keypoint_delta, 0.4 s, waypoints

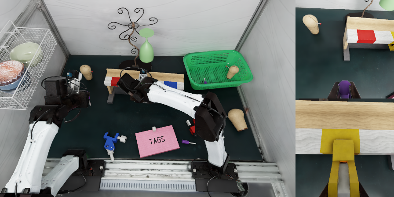R -21 697 484, 6 78 62, 100 -1 -9, 32. L -272 623 424, 19 65 74, 98 -13 -13, 15. Camera 861, 0 84 54, 100 0 0

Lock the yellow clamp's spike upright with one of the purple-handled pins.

R502508520549483516485484517 L500501500486502502516498497
